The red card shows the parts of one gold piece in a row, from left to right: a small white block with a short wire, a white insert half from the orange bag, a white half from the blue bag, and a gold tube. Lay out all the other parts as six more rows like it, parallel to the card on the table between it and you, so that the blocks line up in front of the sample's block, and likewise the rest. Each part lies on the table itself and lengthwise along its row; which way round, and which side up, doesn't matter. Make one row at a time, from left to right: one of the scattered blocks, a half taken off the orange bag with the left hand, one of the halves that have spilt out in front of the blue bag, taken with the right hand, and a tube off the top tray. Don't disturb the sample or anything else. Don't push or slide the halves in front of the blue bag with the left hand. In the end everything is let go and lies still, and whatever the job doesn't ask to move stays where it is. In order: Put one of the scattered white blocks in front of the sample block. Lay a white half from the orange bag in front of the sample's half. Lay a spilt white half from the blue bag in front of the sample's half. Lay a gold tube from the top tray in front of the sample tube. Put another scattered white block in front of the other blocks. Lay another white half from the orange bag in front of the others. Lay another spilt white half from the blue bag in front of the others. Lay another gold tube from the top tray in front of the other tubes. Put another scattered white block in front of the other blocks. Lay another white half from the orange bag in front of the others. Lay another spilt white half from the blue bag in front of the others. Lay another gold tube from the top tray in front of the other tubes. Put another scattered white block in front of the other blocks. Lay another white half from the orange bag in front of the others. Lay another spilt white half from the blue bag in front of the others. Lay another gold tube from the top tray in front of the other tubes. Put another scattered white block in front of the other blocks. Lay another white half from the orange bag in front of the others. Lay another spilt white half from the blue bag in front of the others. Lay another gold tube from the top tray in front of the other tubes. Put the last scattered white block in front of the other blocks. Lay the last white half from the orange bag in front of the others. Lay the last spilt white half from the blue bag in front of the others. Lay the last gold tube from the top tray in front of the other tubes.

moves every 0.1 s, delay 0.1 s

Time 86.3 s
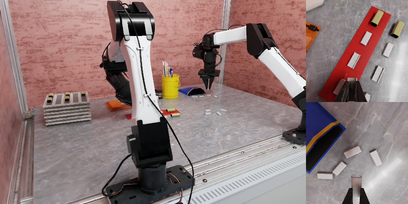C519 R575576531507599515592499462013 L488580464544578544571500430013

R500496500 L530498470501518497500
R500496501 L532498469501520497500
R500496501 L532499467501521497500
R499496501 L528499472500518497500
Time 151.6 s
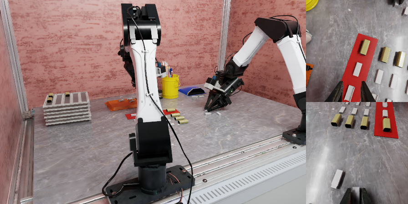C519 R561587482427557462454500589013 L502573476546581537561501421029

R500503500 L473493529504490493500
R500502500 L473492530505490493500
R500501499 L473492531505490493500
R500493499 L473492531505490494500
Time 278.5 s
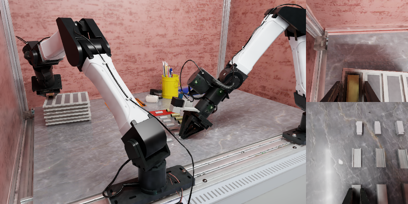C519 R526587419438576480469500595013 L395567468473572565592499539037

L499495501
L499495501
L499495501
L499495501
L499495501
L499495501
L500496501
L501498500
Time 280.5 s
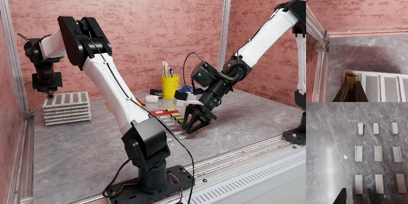C519 R530581419440577480469500595031 L395564469472571564592501539015

R501478503 L501475500
R499480502 L502482499
R497481501 L502487498
R496481501500499503500 L502490499
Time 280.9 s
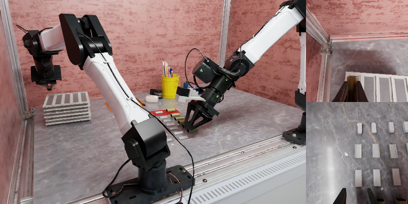C519 R531579419441578481470501595031 L395557469471570565592501540015

R495481501500499504500 L502490499
R494480501500499504500 L501491499
R493479501500499505500 L501493499
R493480502500499505500 L501494499
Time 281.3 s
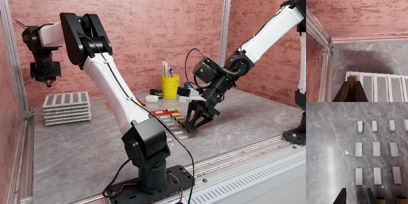C519 R532578419441579481470501595031 L395554469471571565592501540015

R493482501500499504500 L501497500
R496490500
R499497499 L501503500
R502502499 L500503500
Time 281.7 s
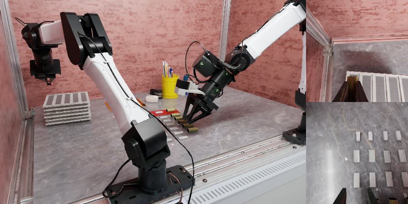C519 R530573420438576480470500595031 L395552469471571565592501540015

R502502500 L500503500
L500503500
L500504500
L500504500
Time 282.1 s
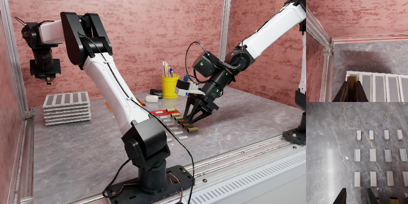C519 R530573420439576480469500595031 L395552469471571565592501540015

L500504501
L499504501
L500505501
L500506500
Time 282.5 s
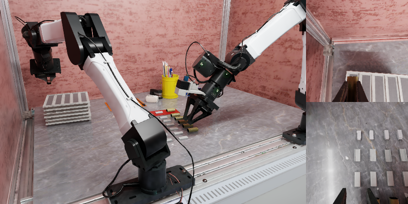C519 R530573420439576480469500595031 L395551469471571565592501540015

L500507500
L500507500
R503497504 L507495497500504499500
R507493508501500499500 L515482495500508499500
R511490512501500498500 L528485491500512499500
R514488514501499497500 L539485489500515500500
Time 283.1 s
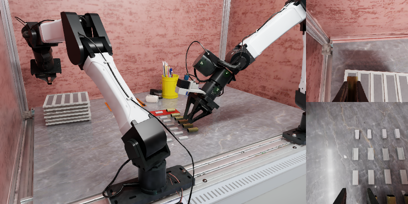C519 R531573422439577481470500595031 L397552468474572564593500537015

R515489515501499497500 L545492486502516501500
R516490515501498496500 L545493490504517503500
R512493510501498497500 L532490496506514504500
R512493510501498497500 L529492498507515505500
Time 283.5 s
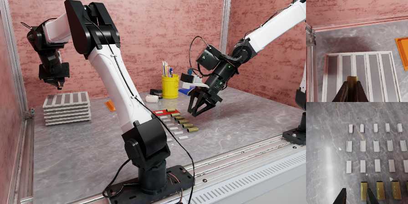C519 R535569428441578482471500596031 L410556463486576564597497526015

R514493511501498497500 L531494497507515505500
R511494509500498497500 L527492496506513505500
R512492511501498498500 L530489497506514505500
R513491512501498497500 L533487497507515506500
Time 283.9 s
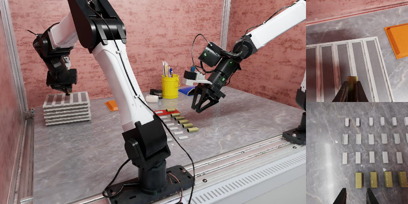C519 R539568432443580483470499596031 L418561460493575565599496515015

R516490515501498497500 L541489492506517504500
R517489517501498497500 L545489491506518504500
R518489516500498496500 L544487491507518504500
R519490515500498496500 L545488490506518503500
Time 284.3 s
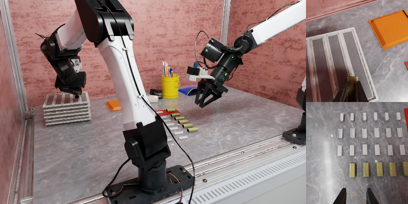C519 R543565438444582484471499596031 L430562457501575566600497502015

R519490514500497495500 L545489490506519503500
R519490514500497495500 L545490490506519502500
R519490514500497495500 L547493488505519502500
R520490514500497495500 L547494487505518501500
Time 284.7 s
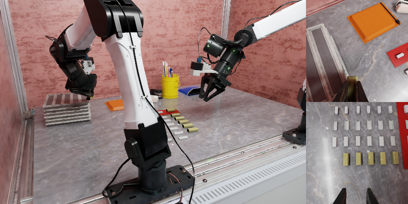C519 R549561446447584486471498596031 L444563454512574566599498484015

R519491511500497496500 L549494486505517501500
R517491509499497496500 L550495486505516501500
R515492507499497496500 L548495487505514500500
R515492507499497496500 L547495487505513500500
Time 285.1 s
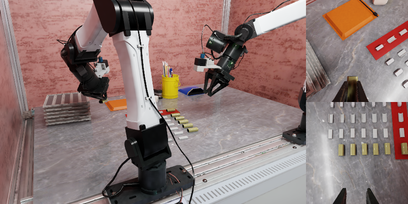C519 R553558451450585487471498596031 L456565450521574564596498472015

R515493507499497496500 L546495487505513500500
R515494507499498496500 L544495487505512500500
R514493507499498497500 L545496487505512500500
R514493507499498497500 L545497486505512500500
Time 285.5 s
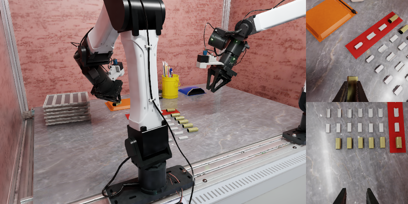C519 R557556455452587487471498596031 L470566446528573562592498461015

R514493507499498497500 L544497486504512500500
R514492507498498497500 L545498487504512500500
R514492507498497496500 L545498486504512499500
R513493506498497496500 L543499486504511499500
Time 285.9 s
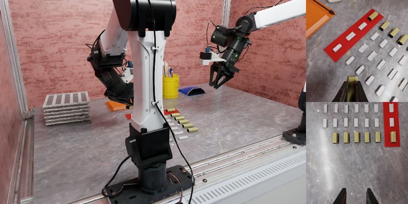C519 R561553460453587488471497596031 L484567442534573559587499451015

R514495507498497495500 L542500485504512499500
R516498508497498494500 L542500486504513499500
R516499508497498494500 L543500485503514498500
R515500507497498494500 L544500485503515498500
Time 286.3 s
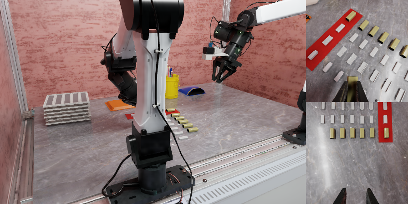C519 R564549465454588490471495595031 L497569438541573555581499441015

R513502504497498494500 L544500483503515498500
R512503503496498494500 L545501482503516498500
R508505500496498495500 L544501481503516498500
R506506498496498495500 L544501481503516498500
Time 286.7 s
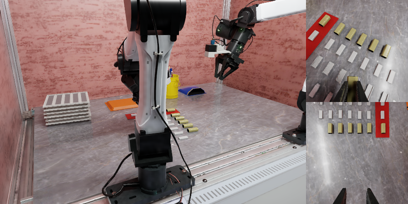C519 R567547468456589490470495595031 L510571434549573548571499429015

R504507496496499496500 L544502481503515498500
R503506496496499496500 L544502480503515498500
R502506497497500496500 L542504480502514497500
R502506497497500497500 L540505481502513498500
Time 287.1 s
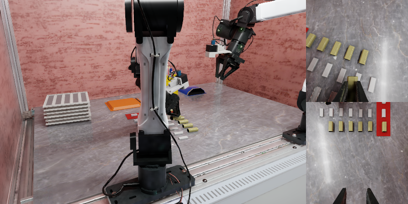C519 R568548468457590489469496595031 L525573428557573539557499418015

R501505497497500497500 L538509483502513498500
R501503498 L536511484502512498500
R501502498 L523510490502508498500
L516515492500507499500
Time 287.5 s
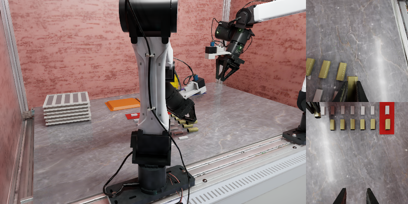C519 R568549467460591487469500595031 L538576423563572530542500409015

L512517494500507499500
L513518493500507499500
L509517493501507499500
L505514495501506498500
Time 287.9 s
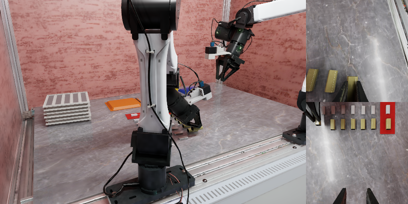C519 R569549467460591487469500595031 L541580422564572526538499408015

L502512496502506498500
L502509495501505498500
L502506496501504498500
L501505498501503497500
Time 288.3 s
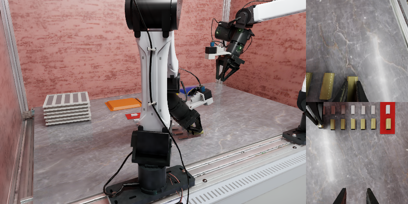C519 R569549467460591487469500595031 L542584423564573524535500406015

L500506499500503497500
L500506500500503497500
L500503500500502497500
L501499500501502497500
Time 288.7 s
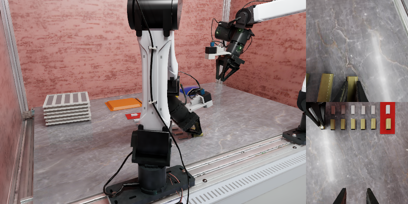C519 R569549467460591487469500595031 L542586423565572523534500406015

hold
hold
hold
hold
L500499498
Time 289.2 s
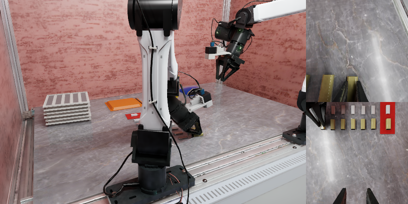C519 R569549467460591487469500595031 L542586423566572523534500406015

L501499498
L501500498
L501500498
hold
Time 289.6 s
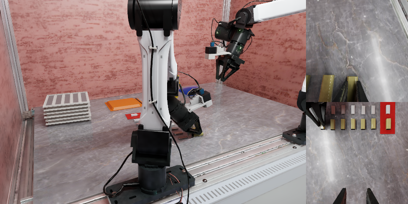C519 R569549467460591487469500595031 L542586423567571523533500406015

hold
hold
L499500499500500500517
L499500499500500500517
